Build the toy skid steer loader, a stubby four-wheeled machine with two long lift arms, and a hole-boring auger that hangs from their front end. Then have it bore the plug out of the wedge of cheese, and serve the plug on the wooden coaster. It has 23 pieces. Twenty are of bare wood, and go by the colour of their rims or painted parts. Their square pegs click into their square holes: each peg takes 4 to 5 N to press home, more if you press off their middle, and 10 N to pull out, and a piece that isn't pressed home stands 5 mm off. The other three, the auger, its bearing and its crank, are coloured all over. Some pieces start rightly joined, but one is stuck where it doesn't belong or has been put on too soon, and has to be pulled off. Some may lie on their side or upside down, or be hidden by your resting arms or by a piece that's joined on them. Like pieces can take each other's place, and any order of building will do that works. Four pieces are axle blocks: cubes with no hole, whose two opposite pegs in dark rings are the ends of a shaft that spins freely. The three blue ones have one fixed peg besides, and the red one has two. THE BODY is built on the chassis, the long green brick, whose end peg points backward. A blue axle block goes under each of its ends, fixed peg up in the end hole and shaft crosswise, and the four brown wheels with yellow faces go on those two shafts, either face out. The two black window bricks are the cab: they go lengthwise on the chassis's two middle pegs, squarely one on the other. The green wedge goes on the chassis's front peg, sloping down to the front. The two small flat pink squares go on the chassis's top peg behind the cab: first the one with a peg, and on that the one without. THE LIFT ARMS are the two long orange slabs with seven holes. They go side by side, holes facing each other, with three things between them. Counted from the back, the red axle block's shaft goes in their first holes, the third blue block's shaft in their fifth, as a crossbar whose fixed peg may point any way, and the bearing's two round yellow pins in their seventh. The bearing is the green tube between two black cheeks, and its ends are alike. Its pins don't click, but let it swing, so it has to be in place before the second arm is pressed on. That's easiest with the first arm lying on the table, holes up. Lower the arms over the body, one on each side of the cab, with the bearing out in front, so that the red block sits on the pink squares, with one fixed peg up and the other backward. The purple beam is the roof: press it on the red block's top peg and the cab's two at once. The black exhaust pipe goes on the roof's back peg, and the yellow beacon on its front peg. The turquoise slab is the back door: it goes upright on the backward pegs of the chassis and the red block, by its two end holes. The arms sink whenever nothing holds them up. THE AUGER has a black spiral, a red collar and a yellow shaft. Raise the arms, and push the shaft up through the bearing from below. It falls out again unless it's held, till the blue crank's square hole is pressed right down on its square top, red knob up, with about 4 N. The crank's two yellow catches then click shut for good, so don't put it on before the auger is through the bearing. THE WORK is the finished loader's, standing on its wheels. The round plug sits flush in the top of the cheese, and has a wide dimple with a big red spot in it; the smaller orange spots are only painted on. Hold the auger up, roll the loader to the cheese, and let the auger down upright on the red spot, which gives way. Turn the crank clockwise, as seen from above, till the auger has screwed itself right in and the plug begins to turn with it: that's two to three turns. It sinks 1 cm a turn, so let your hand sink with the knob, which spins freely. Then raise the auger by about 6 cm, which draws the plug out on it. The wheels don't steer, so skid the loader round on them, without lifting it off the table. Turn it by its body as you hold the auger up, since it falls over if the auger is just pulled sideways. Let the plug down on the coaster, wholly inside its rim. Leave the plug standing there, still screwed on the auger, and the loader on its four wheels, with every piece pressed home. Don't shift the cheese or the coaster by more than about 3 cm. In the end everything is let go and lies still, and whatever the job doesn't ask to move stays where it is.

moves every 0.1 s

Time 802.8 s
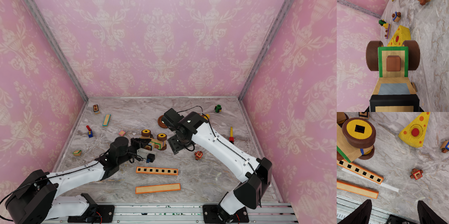C550 R516666340501596528591487540069 L476682355567541562495586449031

R532495517533524502500 L462522503467492507490
R528498520534524503500 L462521501467491507490
R526499521535525503500 L463520499467491506490
R524500522535525504500 L464519498466492505490
R522500522536525504500 L464522498465492505490
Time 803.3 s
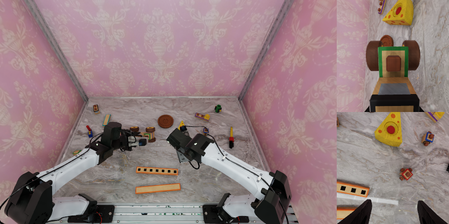C550 R526677338512587549596477517069 L461682365553560560502569428031

R520500523536525505500 L463526496464491505490
R518500523537525505500 L464526493463491505490
R517500523537525506500 L465525491463491504490
R516500523538525506500 L465523490463491503490
R514500522538526506500 L465522488464490502490
